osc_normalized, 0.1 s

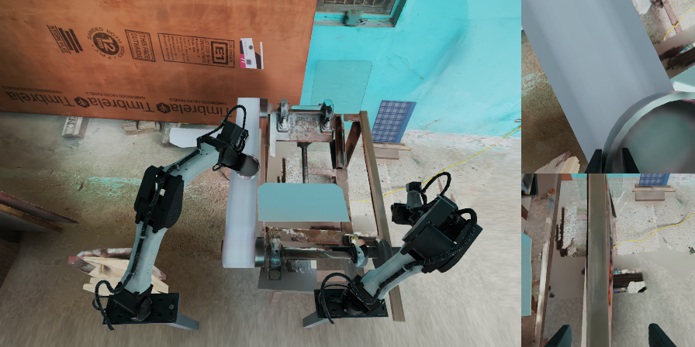R 308 -554 859, 66 -8 -75, -11 -99 2, 56. L 496 37 890, 38 -22 -90, -48 -88 1, 14. Camera -104 -21 1804, 51 -3 -86, -3 -100 2

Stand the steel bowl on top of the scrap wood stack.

[-0.009, -0.001, 0.014, -0.004, 0.004, -0.001, -0.19, -0.001, -0.004, 0.000, 0.000, 0.000, 0.000, 1.00]
